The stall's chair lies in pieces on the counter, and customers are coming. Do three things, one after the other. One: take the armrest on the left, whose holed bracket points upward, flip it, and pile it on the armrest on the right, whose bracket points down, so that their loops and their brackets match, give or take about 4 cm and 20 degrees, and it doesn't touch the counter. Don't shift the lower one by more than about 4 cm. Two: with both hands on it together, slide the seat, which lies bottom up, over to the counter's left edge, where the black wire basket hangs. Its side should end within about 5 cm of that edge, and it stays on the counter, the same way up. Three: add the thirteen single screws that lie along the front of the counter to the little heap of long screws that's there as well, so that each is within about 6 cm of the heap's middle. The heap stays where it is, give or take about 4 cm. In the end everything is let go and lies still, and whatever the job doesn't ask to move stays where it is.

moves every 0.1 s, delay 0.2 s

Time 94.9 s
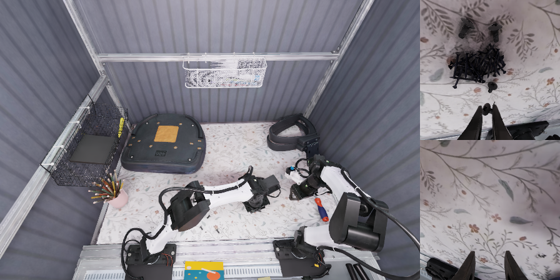C550 R600709333480598498593520531033 L553710323530595504592470526016

R493497497501498505500 L477495497496496506511
R493497497501499505500 L464496502496493507511
R493497497501499505500 L454500502496491508506
R480498494502498504500 L448498507497488508500
R466499490504497504500 L447498510499487507500
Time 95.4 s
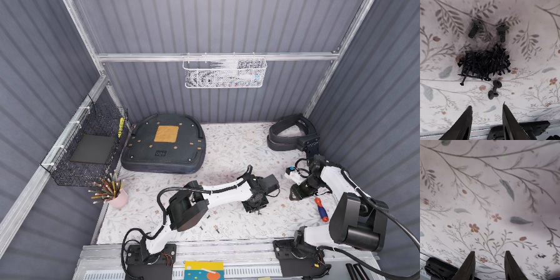C550 R600709332480598498593520532033 L550709322527596503592474529033

R457500487505496504500 L447500509499487508500
R455500488505498504500 L447503509499487508500
R456500491505500504500 L448503510499487508500
R457501492505501505500 L448504508499487508500
R457501492505502504500 L448503509499487508500
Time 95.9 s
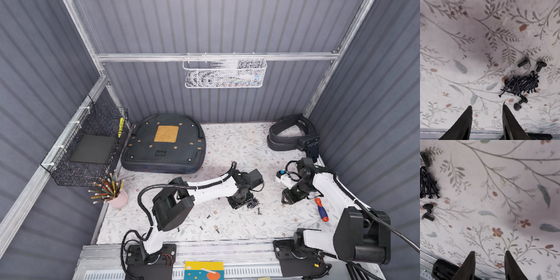C550 R588709329481598500590517541033 L533707327520598506588480542033

R457501492505503504500 L447503508499487508500
R459502493505503504500 L447504507499488508500
R460502493504504503500 L445505505498487508500
R460502494505504503500 L444505504498487509500
R460502495505504503500 L446505503498488509500
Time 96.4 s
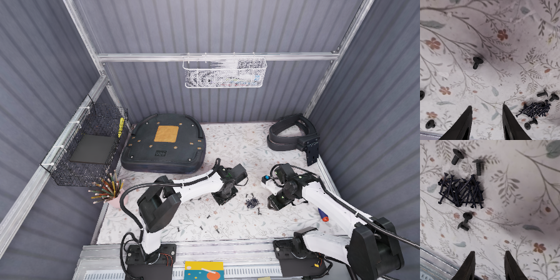C550 R572710324481598503587516547033 L516707332513599510582484555033

R460502495505504503500 L445505503498488509500
R460502496505504503500 L444506502497488509500
R460503496505503503500 L444507501497488510500
R458501498506503504500 L444506500497488510500
R455499499506503504500 L444507498497488510500
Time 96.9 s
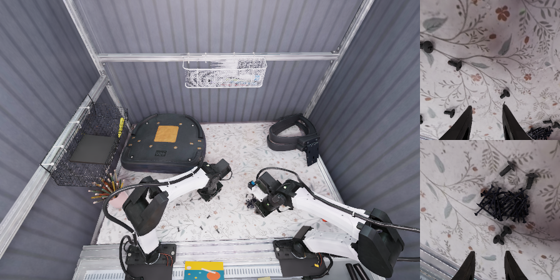C550 R556711319483598506585512552033 L499707336506599512573487567033

R454496501507503505500 L445506497496489510500
R450493502507502506500 L444506497496489510500
R450493501507502507500 L444506497496489510500
R451493500506501507500 L445507495495490510500
R450494499506501506500 L447512498495491509500
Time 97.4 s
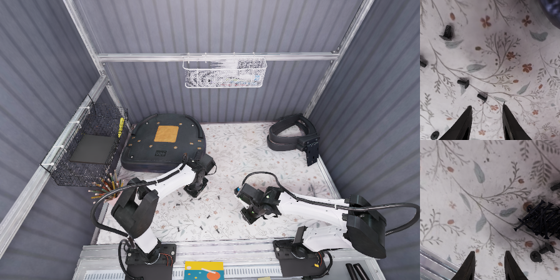C550 R542714314485598510583507555033 L483707341498599514561490579033

R449494498506501506500 L449517500495492509500
R450494498506500506500 L453520500495493509500
R451494497506500506500 L468515497495496507500
R450494497506500506500 L482512494495500506500
R452494496505500506500 L490512490495501505500
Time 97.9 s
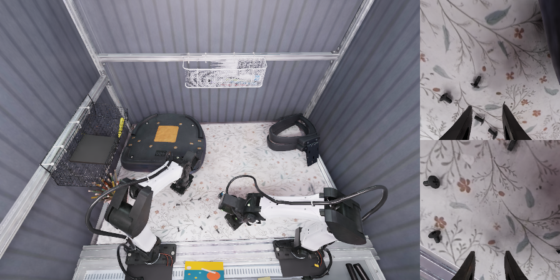C550 R526715311485598515581503558033 L466708345490599513549493587033

R451495496505499505500 L491512488494501504500
R453495496505499505500 L491512488494501504500
R455495495504499505500 L491512487493501504500
R469495497503500504500 L491512486493501504500
R474495499503500504500 L491512486493501504500
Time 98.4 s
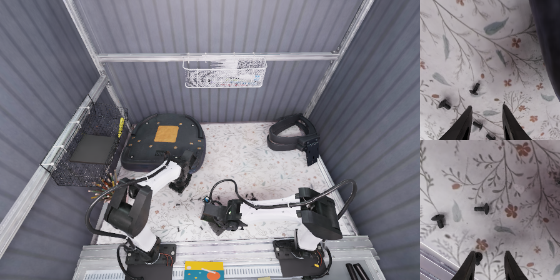C550 R509716308484597520579500562033 L465708346489598515549492587033

R477495499502500503500 L491512486493500504500
R476495498502500503500 L491512486493500504500
R479496497 L491512486493500504500
R483496498501500502500 L491512486493500504500
R485496499 L491512486493500504500
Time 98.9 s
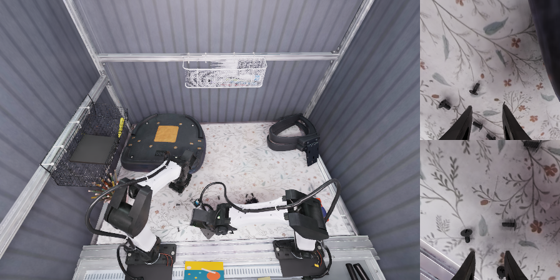C550 R500716306483596523578499563033 L465708346489598515549492587033

R486495499501500502500 L491511487494500504500
R486495499 L493507491495500503500
R486495498501499502500 L496503495497500502500
R487496499 L497501497
R490496500 L497501497
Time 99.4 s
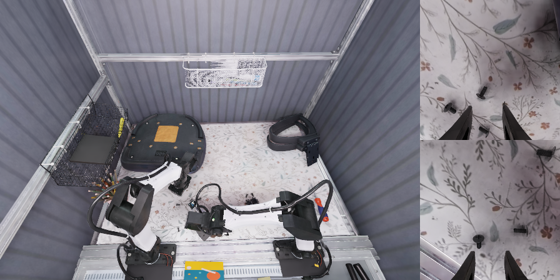C550 R496716305483595524578498563033 L464711344487599511549497587033

R493496501 L497500497
R494496501 L497500497
R494495501 L497500497
R494495501500500503500 L497500497
R494495501500500503500 L497500497
R494495501500500503500 L498500498
R494495501500500503500 L498500499
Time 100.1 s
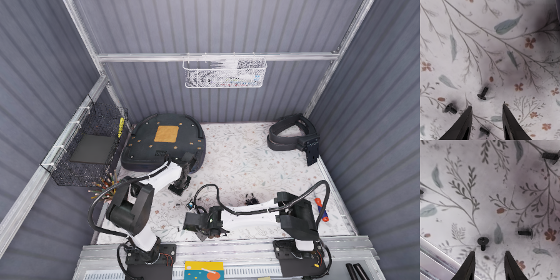C550 R495716305483595525577497564033 L463711344487599510549498587033

R494495501500500503500
R494495501500500503500
R494496501
R494496501
R495496501
R496496500
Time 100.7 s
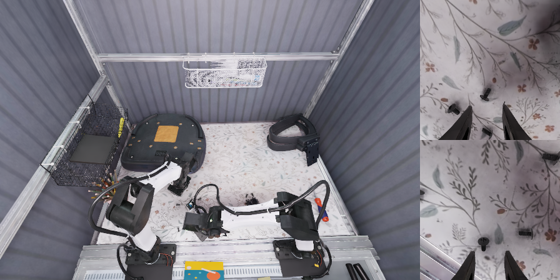C550 R494716305483595525577497564033 L463711343486599509549499587033

R496497500
R496497500
R496497500
R496497500
R497497500
R497497500
R498498500
R499498500
hold
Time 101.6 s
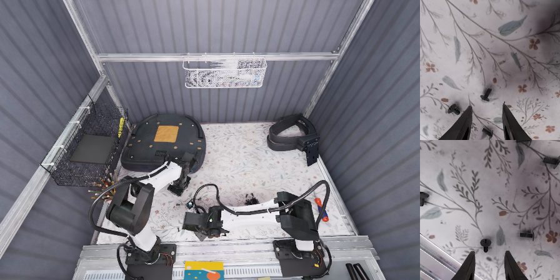C550 R493715305482595525577498564033 L463711343486599509549499587033

hold
R498505499 L500506501
R498510498 L499512501
R498516497 L497518501
R499521496 L496521500
R503524496 L497520499
R506523497 L499516499
R508518498500500497467 L501511500502501499468
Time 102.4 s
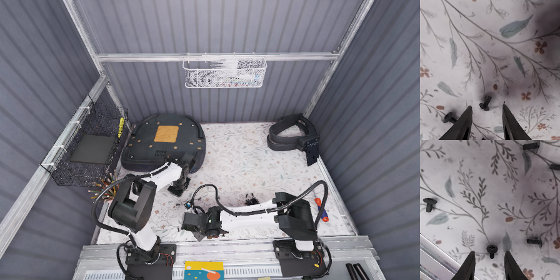C550 R491717305478594525577501564033 L462715343485599508549500587033

R507514498500500497467 L501507500502501499468
R507512498500500497487 L500505499501501500487
R508512498500500497487 L500505498500501500487
R508512498500500497487 L500505498500501500487
R516496503497503497490 L508487494500504497490
